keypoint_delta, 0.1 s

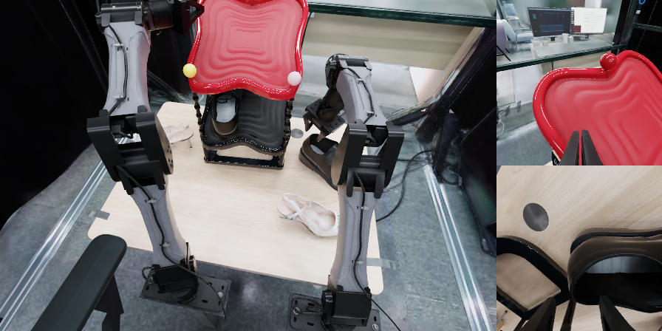R 204 583 573, -15 98 14, 63 20 -75, 45. L -120 271 682, 66 20 73, 74 -3 -67, 4. Camera 700, 0 79 61, 100 0 0

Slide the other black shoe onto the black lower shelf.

R489524504499495513505500507 L500511501503494499497492505
